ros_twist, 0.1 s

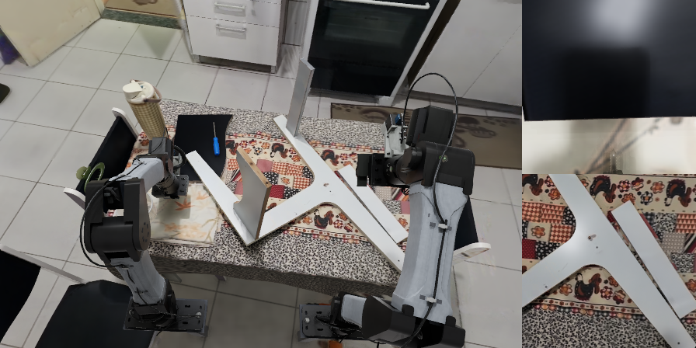R 282 -271 309, 48 1 -88, 2 -100 0, 92. L 354 264 14, 19 0 -98, 4 -100 1, 3. Camera -86 -3 891, 52 0 -86, 4 -100 2

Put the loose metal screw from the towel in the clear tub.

right_twist: {linear: {x: 0.000, y: 0.000, z: 0.000}, angular: {x: 0.00, y: 0.00, z: 0.00}}
right_gripper: {position: 0.092}
left_twist: {linear: {x: -0.041, y: -0.006, z: 0.121}, angular: {x: -0.01, y: 0.08, z: -0.01}}
left_gripper: {position: 0.000}
